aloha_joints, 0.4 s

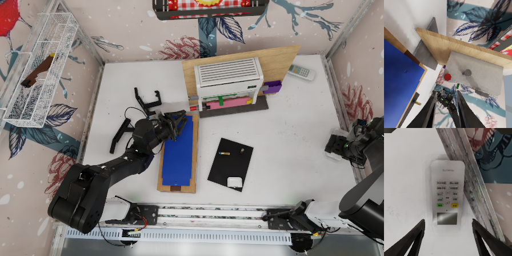R joints -39 90 50 -35 -3 -12, 251 -493 34, 24 -13 -96, -44 -90 1, 81. L joints -20 87 26 47 24 -101, 353 105 140, 70 -68 -22, 34 6 94, 35. Camera 0 5 853, 39 8 -92, 3 -100 -8
[-0.349, 1.511, 0.459, 0.818, 0.410, -1.766, 0.37, -0.673, 1.563, 0.878, -0.604, -0.049, -0.208, 0.87]

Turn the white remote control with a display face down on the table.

[-0.349, 1.511, 0.459, 0.818, 0.410, -1.766, 0.38, -0.670, 1.600, 0.838, -0.552, -0.050, -0.203, 0.87]
